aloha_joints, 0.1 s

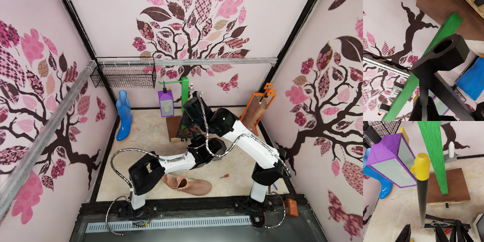R joints 55 106 129 -64 28 43, 326 35 388, 75 28 -59, 13 -95 -29, 27. L joints -62 107 72 -1 -69 112, 340 -10 217, 96 19 -20, -27 79 -54, 8. Camera -137 84 911, 64 -3 -77, -4 -100 0
[-1.087, 1.867, 1.255, -0.011, -1.210, 1.951, 0.08, 0.968, 1.850, 2.248, -1.120, 0.482, 0.759, 0.29]

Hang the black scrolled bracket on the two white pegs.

[-1.087, 1.868, 1.255, -0.011, -1.210, 1.951, 0.00, 0.959, 1.857, 2.246, -1.092, 0.474, 0.757, 0.28]
